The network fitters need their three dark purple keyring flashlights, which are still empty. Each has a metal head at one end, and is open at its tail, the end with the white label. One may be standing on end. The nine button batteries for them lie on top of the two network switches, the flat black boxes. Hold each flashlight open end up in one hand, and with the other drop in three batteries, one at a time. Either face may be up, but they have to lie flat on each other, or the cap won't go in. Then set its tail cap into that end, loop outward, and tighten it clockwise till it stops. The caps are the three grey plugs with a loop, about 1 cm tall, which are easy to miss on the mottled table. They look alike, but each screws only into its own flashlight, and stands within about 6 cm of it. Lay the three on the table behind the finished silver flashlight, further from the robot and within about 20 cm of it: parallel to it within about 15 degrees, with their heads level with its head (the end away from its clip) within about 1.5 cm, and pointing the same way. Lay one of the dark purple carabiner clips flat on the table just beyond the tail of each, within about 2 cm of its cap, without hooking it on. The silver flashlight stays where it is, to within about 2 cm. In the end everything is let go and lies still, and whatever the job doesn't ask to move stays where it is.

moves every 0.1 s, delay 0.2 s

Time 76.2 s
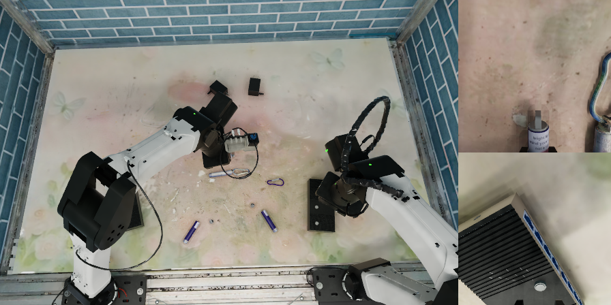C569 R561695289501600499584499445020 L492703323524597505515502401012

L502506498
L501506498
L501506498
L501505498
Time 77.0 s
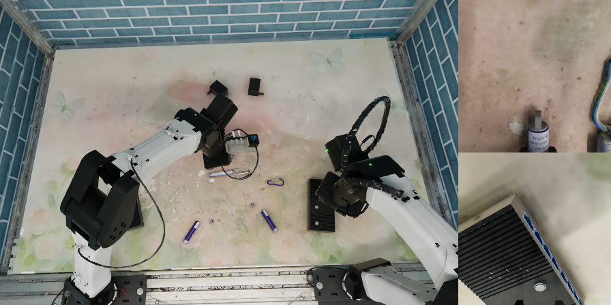C569 R561695289501600499584499445020 L493705323524597504515500401012

hold
L498499500
L495497500
L493498500
L491500499
L492499500
L492499500
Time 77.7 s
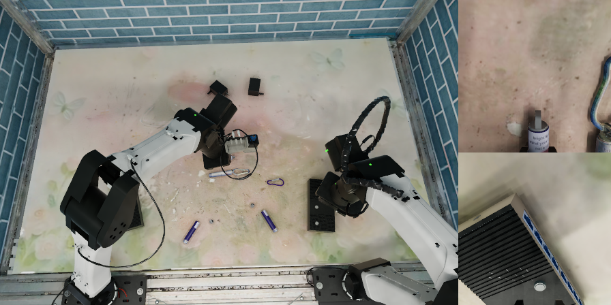C569 R561695289501600499584499445020 L493706323525597503514500401012

L492499500
L492499500
L492499500
L492499500
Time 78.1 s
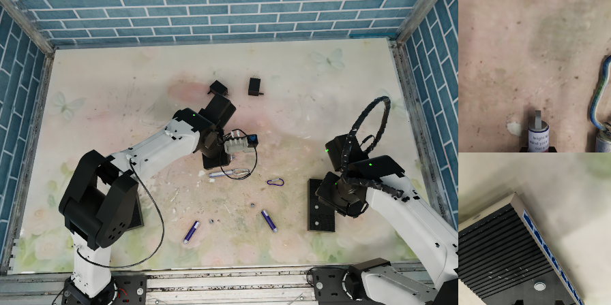C569 R561695289500600498584499445020 L493706323526597503514500401012

L493499500
L495499499
L497499499
L498499499
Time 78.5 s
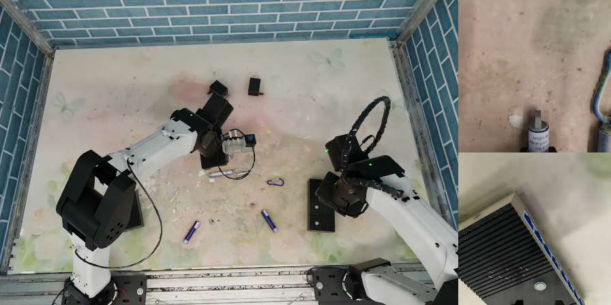C569 R561695289500600498584499445020 L491706323526597504515500401012

hold
hold
hold
hold
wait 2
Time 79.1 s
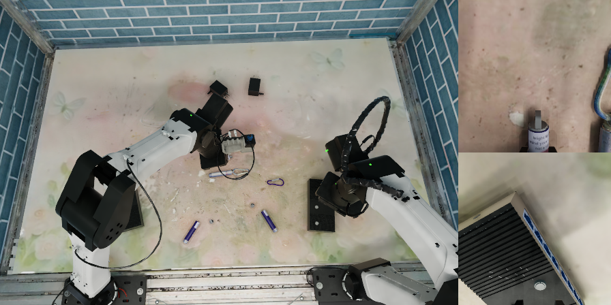C569 R561695289500600498584499445020 L491706323525597504515500401012

hold
L501498500
hold
L502499500
L502499500
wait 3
L501499501500500499514
L501499501500500499513
L501499501500501499510
L502499501
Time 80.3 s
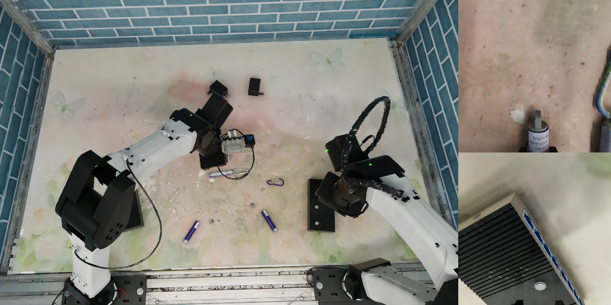C569 R561695289500600498584499445020 L490706322524597504515500401019

L503499501
L503499501
L502489501
L502480502
L497470506500493499500
L492461511500487500500
L478467519498472501510
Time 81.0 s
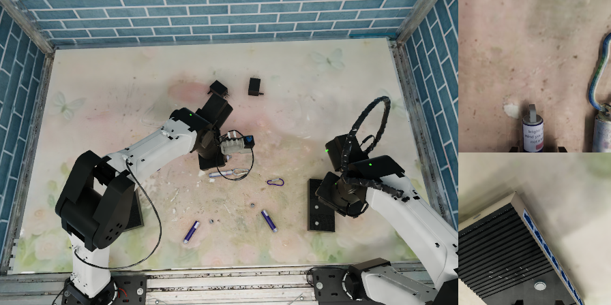C569 R561695289500600498584499445020 L490704322523597503514499401024

L464477525496459503510
L453489530495450505513
L448495533494446506508
L453496533495445506505
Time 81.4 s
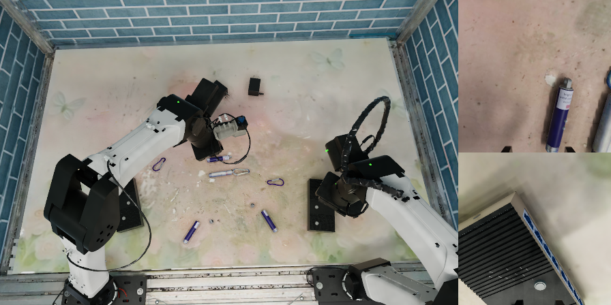C569 R561695289500600498584499445020 L484695327522597507538498408035

L457499531495444505500
L458507528494444506500
L458515525492444506500
L460518522492450507500
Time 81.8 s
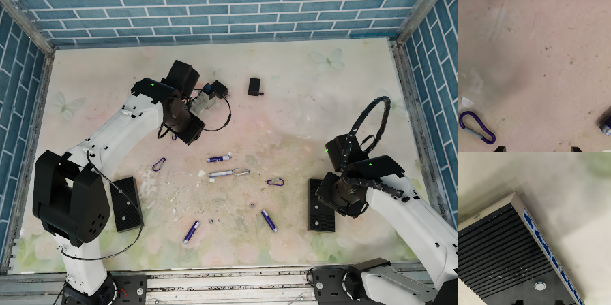C569 R561695289500600498584499445020 L470691338514598514580497440041

L464517518493456506500
L476513510494470505500
L486511503496482504500
L492510499496490504500
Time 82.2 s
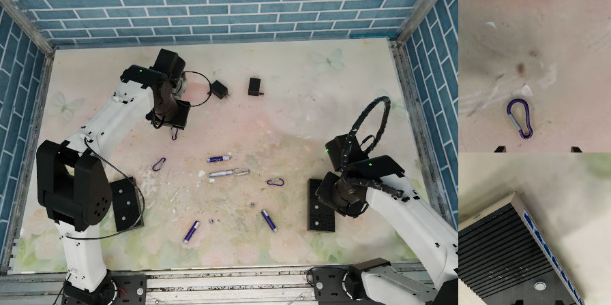C569 R561695289500600498584499445020 L459693345505599512598497482041

L495510499497494503500
L495510500497496503500
L496510501498497503500
L497509500498498503500
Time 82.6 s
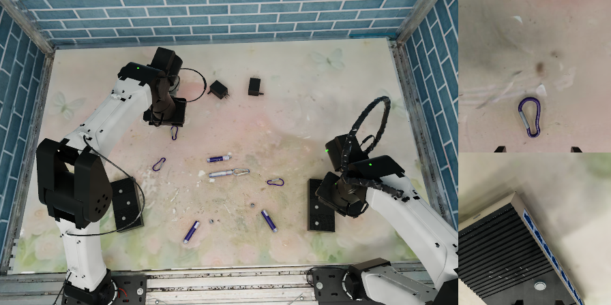C569 R561695289500600498584499445020 L457693345503599511600498492041

L497506500
L499502500
hold
hold
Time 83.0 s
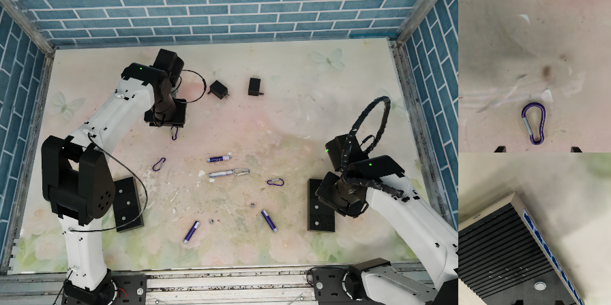C569 R561695289500600498584499445020 L457696345501600509600500494041

hold
L499508501
L498515501
L498517500
L497521499
L497520500
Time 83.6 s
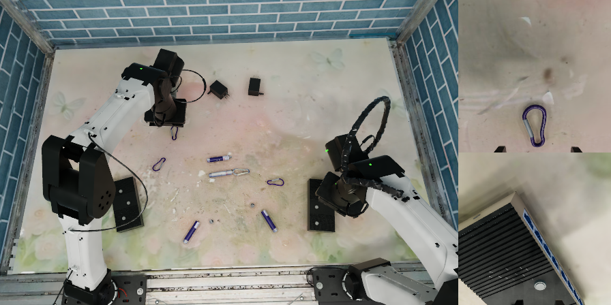C569 R561695289500600498584499445020 L457697346500600510600500495041

L497519500
L497517501
L497515500
L497515500
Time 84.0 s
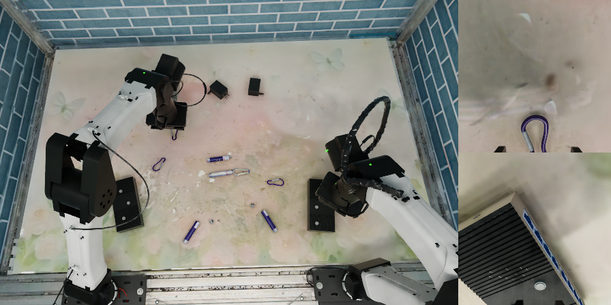C569 R561695289500600498584499445020 L456701345500600509600501495041

L497516499
L498515499
L497513499
L497510499
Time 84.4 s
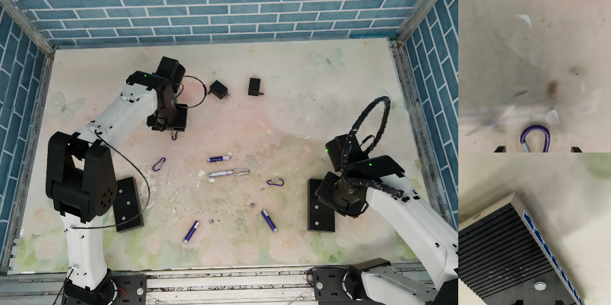C569 R561695289500600498584499445020 L456703346500600510600500495041

L497508499
L497508498
L497507498
L498506498
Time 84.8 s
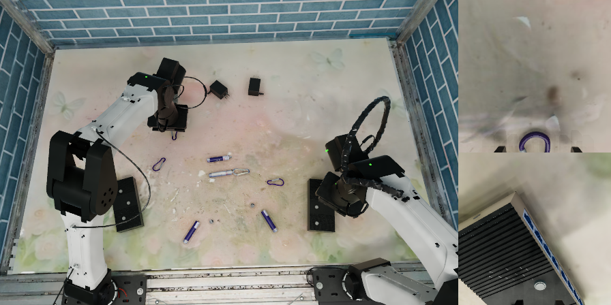C569 R561695289500600498584499445020 L456704346500600510600500495041

L499503500
hold
hold
hold
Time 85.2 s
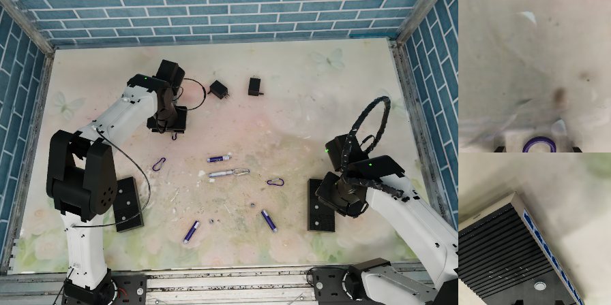C569 R561695289500600498584499445020 L456706346500600509600501495041

hold
L500502499
L500503499
L501503499
L501503499
L500503499
L500503499
L500503499
L500503499
L500503499
L500503499
L500502499
L501501499
L500501499500500499460
L500501499500500499460
L500501498499500500481
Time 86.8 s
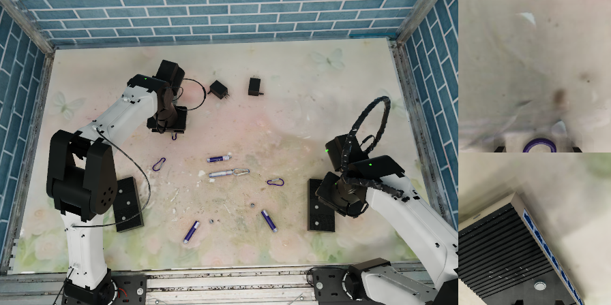C569 R561695289500600498584499445020 L456706346500600510600500494031

L500501498499500500482
L500501498499500500482
L500492498
L501484498
L514474493499510500490
L528463490500521500490
L546458486502533499490
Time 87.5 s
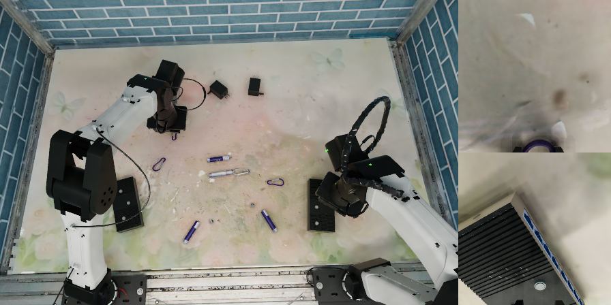C569 R561695289500600498584499445020 L455706345500600509600500494020

L560457479502542498490
L566460474501548498490
L565462473501550497490
L564470474501550497490
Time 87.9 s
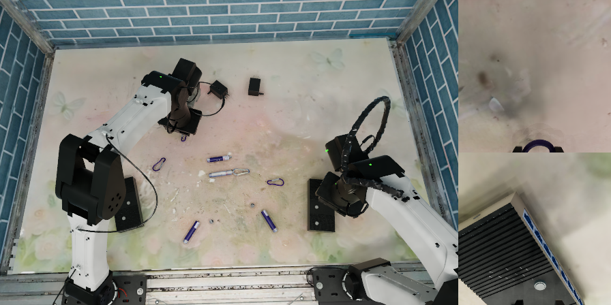C569 R561695289500600498584499445020 L468700341501600508593502464020

L563482472500550498490
L562497470499550500490
L562506469498550500490
L556510472498546500490
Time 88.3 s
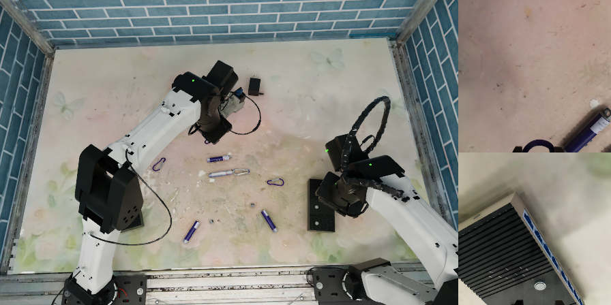C569 R561695289500600498584499445020 L488693335507599508565502424020

L551510476498542499490
L532512484499528498490
L517515490499516498490
L507512494499508498490
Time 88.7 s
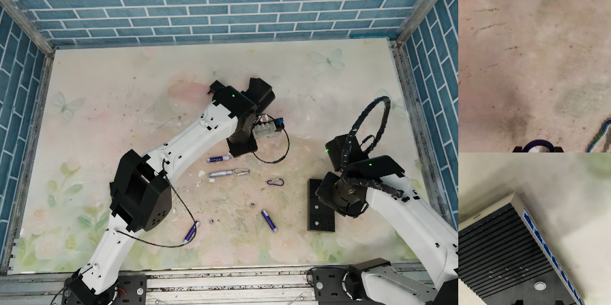C569 R561695289500600498584499445020 L506699328508600503525501403020

L506510499500504497490
L507505501501502496490
L507504501501501497490
L507500501501501497490
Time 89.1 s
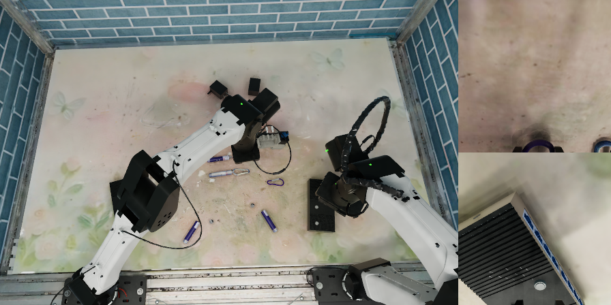C569 R561695289500600498584499445020 L507705325506600501515500401020

L507497501501501497490
L506497501500500497490
L506497501500500497490
L506497500
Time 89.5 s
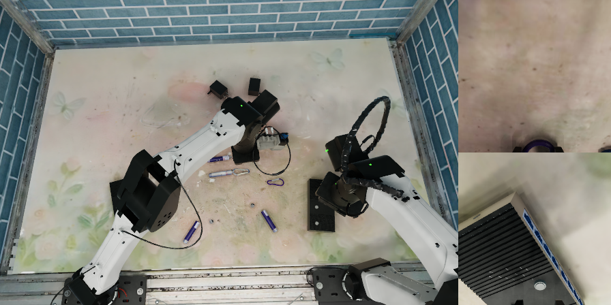C569 R561695289500600498584499445020 L507706325507600501514500401020

L505497499
L504497499
L504498499
L503498499
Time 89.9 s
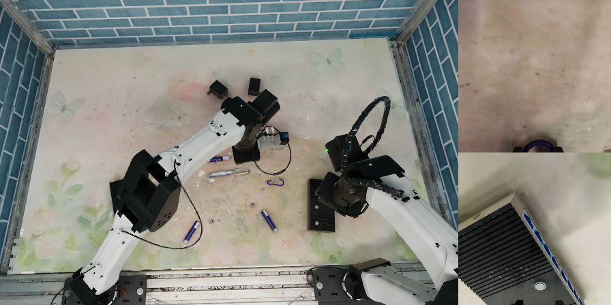C569 R561695289500600498584499445020 L508706325508600501514500401020

L502498500
L502498500
L501498500
L501498501
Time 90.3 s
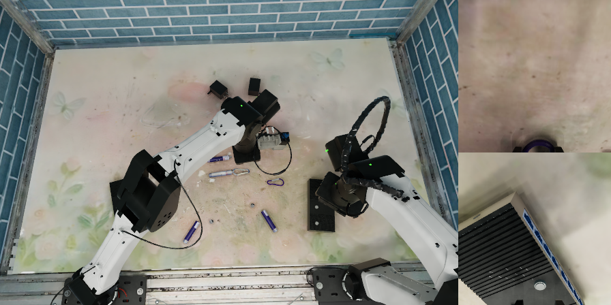C569 R561695289500600498584499445020 L509706325509600501514499401020

L501498501
L501498501
L501498501
hold
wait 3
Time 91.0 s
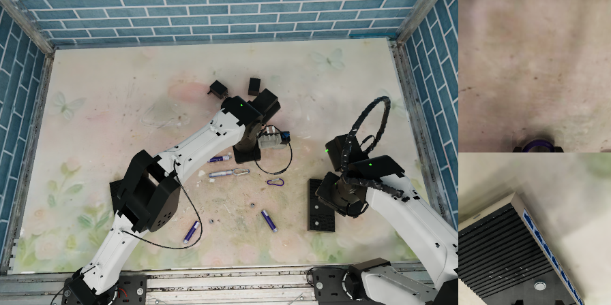C569 R561695289500600498584499445020 L509705325509600501514500401020

L499500500500500500514
L499500500500500500513
L499500499500500500511
hold
hold
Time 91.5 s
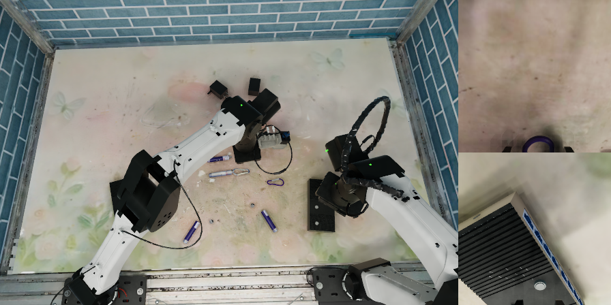C569 R561695289500600498584499445020 L509705325509600501514500401032

hold
L499492499
L499483499
L493473491501496499500
L488464484502491498500
L476462469503483497504
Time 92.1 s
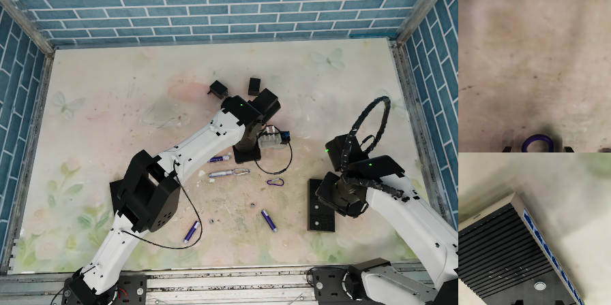C569 R561695289500600498584499445020 L509705325509600501515500401032

L472459463506477494500
L472464458508474493506
L474470461509472492500
L475478463510470492500
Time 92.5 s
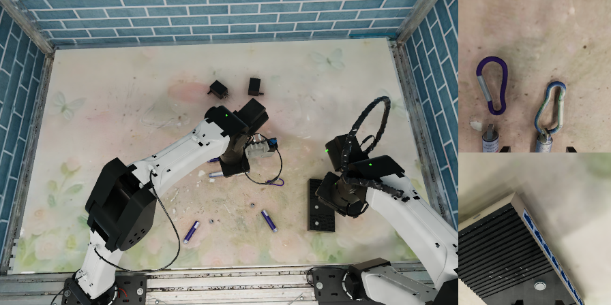C569 R561695289500600498584499445020 L498698312507600499529497404036

L473484463509469492500
L471488463509468493500
L471490463509467492500
L471493464509466493500
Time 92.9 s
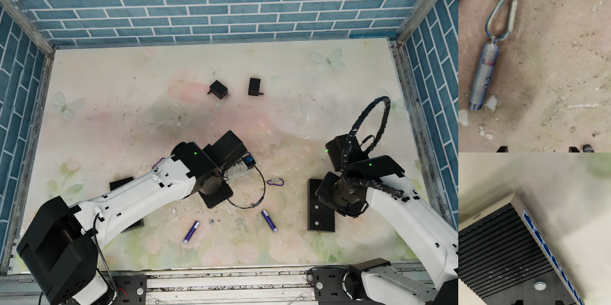C569 R561695289500600498584499445020 L487693294511599505553499415039

L470496464509466493500
L474497470508469494500
L477498476507472495500
L487498491506480496500
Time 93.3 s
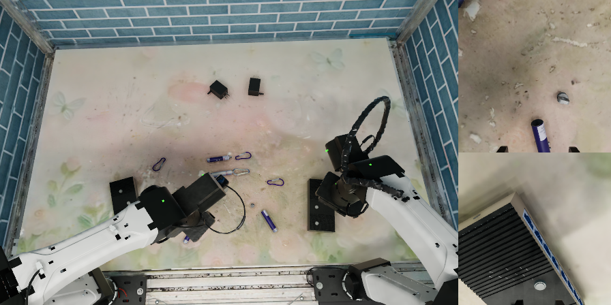C569 R561695289500600498584499445020 L476692278512598513574500433039

L494498500505486498500
L498498506504492499500
L499498507504495500500
L499498506504497500500
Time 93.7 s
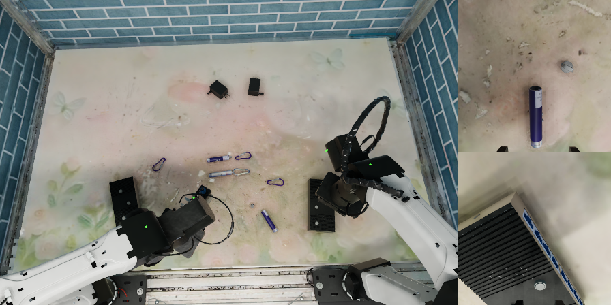C569 R561695289500600498584499445020 L472692272513598518585499447039

L499498506504498500500
L500498505504499500500
L500499503
L500499502
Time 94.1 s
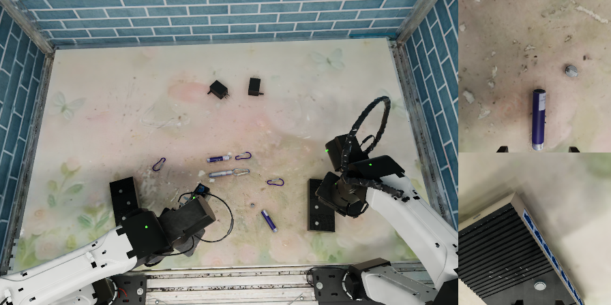C569 R561695289500600498584499445020 L472692273512597520586499450039

hold
hold
hold
hold
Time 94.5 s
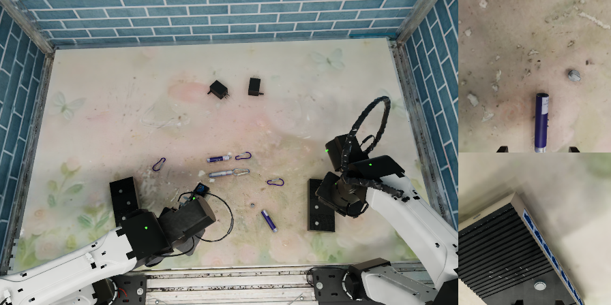C569 R561695289500600498584499445020 L472692274512597522587501450039

hold
R499508500 L500511498500502500500
R499515500 L501520497500503500500
R499516499 L501519497499503500500
R499512499 L504518499500504499500
R498507501 L507518501500504499500
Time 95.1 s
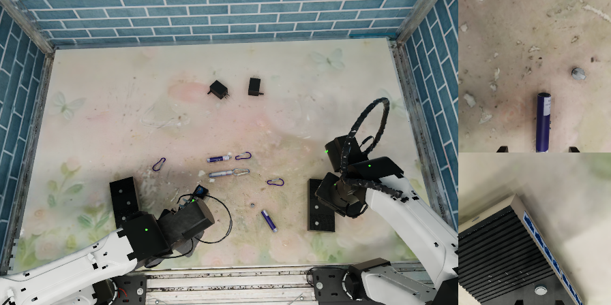C569 R561697289500600499584499445020 L471695273512597522586501449039

R499505501 L505519500499504500500
R499505500 L505517500499504500500
R500505499 L506514500499503499500
R500505498 L505512500
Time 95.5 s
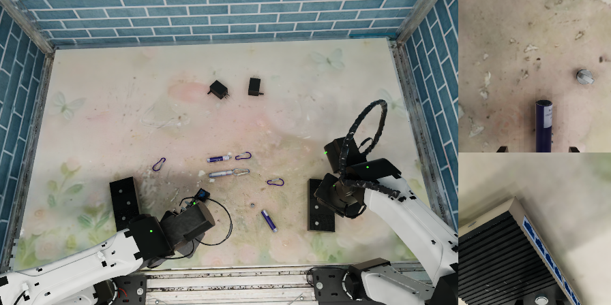C569 R561698289500600500584500445020 L471700273512597522585501447039

R500504498 L505512500
R500502499 L504512500
L504512500
L503510500
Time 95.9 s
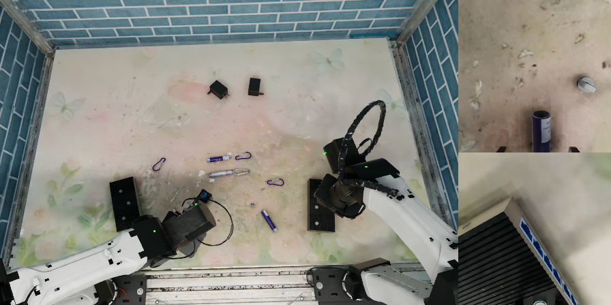C569 R561699289500600498584499445020 L472703273513597523584501446039

L503507499
L502505498
L502504498
L501505497
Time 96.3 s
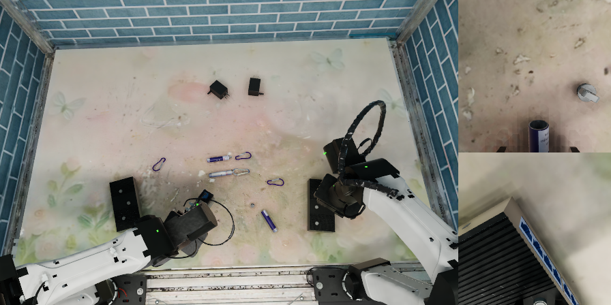C569 R561699289500600498583499445020 L473705274514596523584501446039

L500505497
L500504497
L500502498
hold
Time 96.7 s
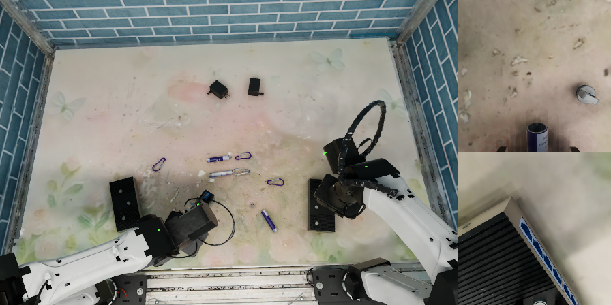C569 R561699289500600498583499445020 L473705274513597522584501445039

hold
hold
hold
hold
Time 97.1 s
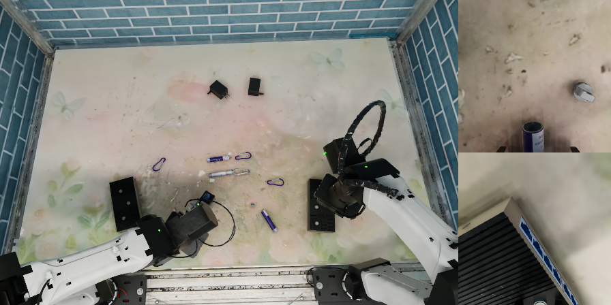C569 R561699289500600498583499445020 L473706273514597521583500444039

R500501499500500499480 L500500500500500500462
R500501499500500499480 L500500500500500500462
R500501499500500500492 L500500500500500500483
R500501499499499500494 L500500500500500500490
R500501499499499500494 L500500500500500500490
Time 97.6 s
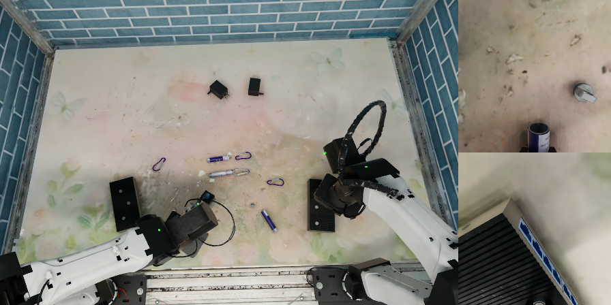C569 R561699289500600498583499444007 L473706273514597521583500445012

R500501499499499500494 L500500500500500500490
R498491500 L501490501
R497482501 L501479502
R488462505500499502494 L507468507507501496490
R480443508500499504494 L514459514515502492490
R474431509500500506494 L519458521524503488490
R473428503498501508494 L523460526529503486490
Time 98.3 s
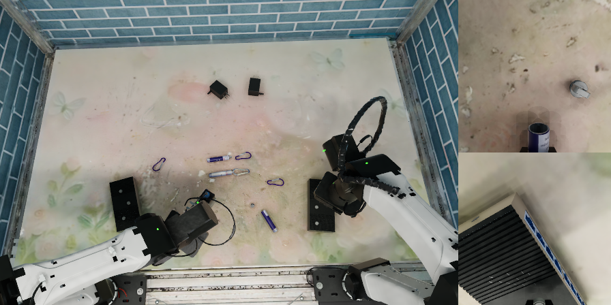C569 R559694290500600498584499445007 L474702274515596522583500445012

R474430496496501507494 L527462531533503484490
R474433493494501507494 L527463534535502483490
R471435493494500508494 L530460536537502481490
R469436494495501509494 L533455538538502479490
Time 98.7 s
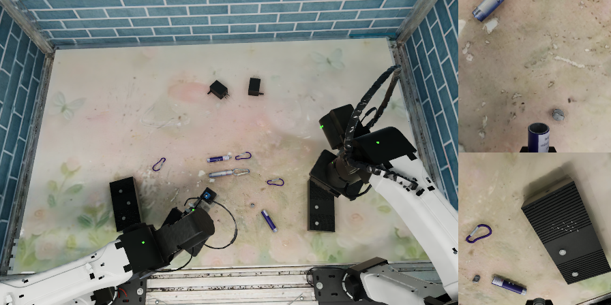C569 R550673296493600502584507446007 L479693279528586542580503441012

R460444497498501511494 L536449539539502477490
R452452500500501513494 L538444539540503475490
R443469504498501511494 L538442537540503475490
R437480509496501510494 L537440536540503474490
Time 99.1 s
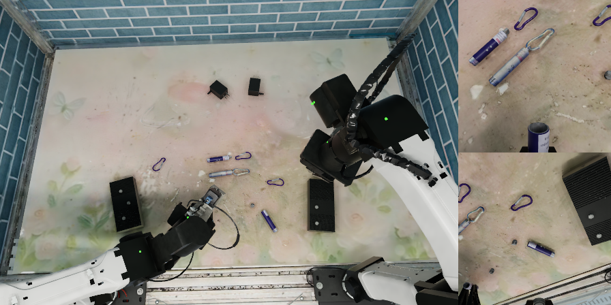C569 R539654298485599502583513447007 L486688287541565564578511439012

R433491514494502508494 L537435535541502472490
R433496515494502507494 L535429535541502470490
R445502510495503506494 L529428530538502471490
R456507504496503504494 L524427525535502471490
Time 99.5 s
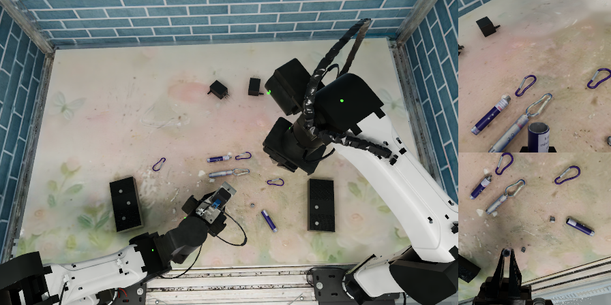C569 R519651302479598497583516447007 L495684296552538576576520438012

R472508498498503504494 L517433515527502476490
R480506498501502504494 L513441507520502480490
R487500499502501505494 L509449502514502483490
R492496499502501504494 L506461502509501487490
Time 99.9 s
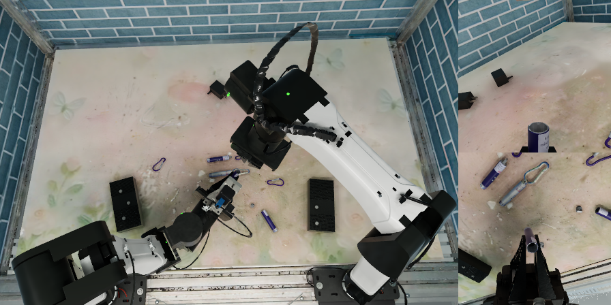C569 R506657303479597491582513445007 L501677304557511582578525443012

R494490500503500505494 L505470501507501490490
R495489499502500504494 L505474501505501491490
R496489498502499504494 L504477501505501492490
R497489498502499504494 L502484501503501494490
